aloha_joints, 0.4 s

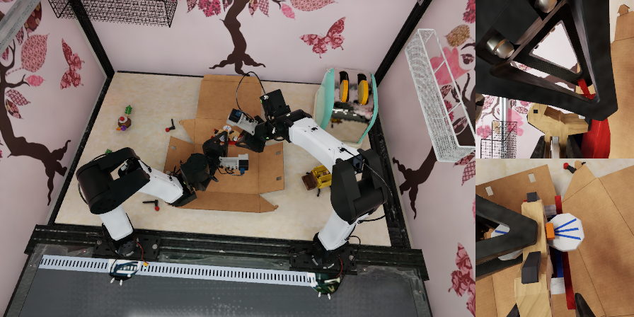R joints 28 97 73 -33 -31 -39, 326 -29 150, 16 67 -72, 97 -23 0, 36. L joints -52 100 31 69 -33 90, 325 21 171, 94 -35 0, 0 0 -100, 16. Camera -184 -35 915, 50 1 -87, 6 -100 2
[-0.913, 1.737, 0.533, 1.204, -0.575, 1.571, 0.18, 0.497, 1.696, 1.278, -0.581, -0.535, -0.675, 0.39]

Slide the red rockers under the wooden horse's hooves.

[-0.913, 1.737, 0.533, 1.205, -0.572, 1.571, 0.10, 0.501, 1.691, 1.279, -0.595, -0.542, -0.681, 0.37]
